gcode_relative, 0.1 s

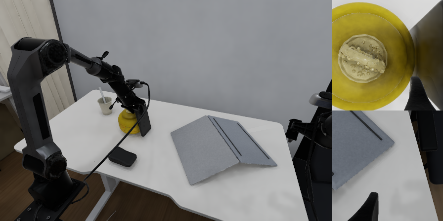R 258 -364 270, 51 -12 -85, -22 -97 0, 100. L 397 238 147, 32 -21 -92, -15 -97 17, 39. Camera -189 -102 620, 77 27 -58, 33 -95 0

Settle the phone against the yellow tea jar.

T1 G91 G1 X0.0 Y0.0 Z0.0 A0.0 B0.0 C0.0 S99.3
T2 G91 G1 X-0.3 Y0.3 Z0.3 A0.0 B0.0 C0.0 S38.7
